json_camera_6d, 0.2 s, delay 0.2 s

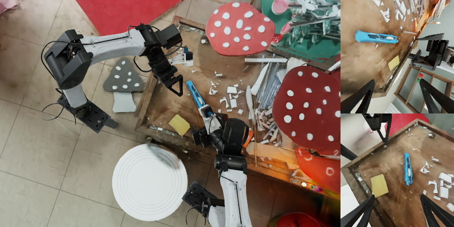R 121 28 923, -36 -49 79, 88 -45 12, 94. L 14 -90 919, 44 71 55, 38 41 -83, 93. Camera 1010, 0 -15 -99
{"right": {"position": [0.121, 0.028, 0.923], "rotation": [-0.302, -0.741, -0.600, 0.883, -0.454, 0.117], "gripper": 0.094}, "left": {"position": [0.014, -0.090, 0.919], "rotation": [0.815, -0.572, 0.094, 0.382, 0.408, -0.829], "gripper": 0.093}}

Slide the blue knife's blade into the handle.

{"right": {"position": [0.121, 0.019, 0.916], "rotation": [-0.300, -0.710, -0.637, 0.884, -0.459, 0.095], "gripper": 0.095}, "left": {"position": [0.014, -0.090, 0.919], "rotation": [0.815, -0.571, 0.094, 0.382, 0.409, -0.829], "gripper": 0.095}}
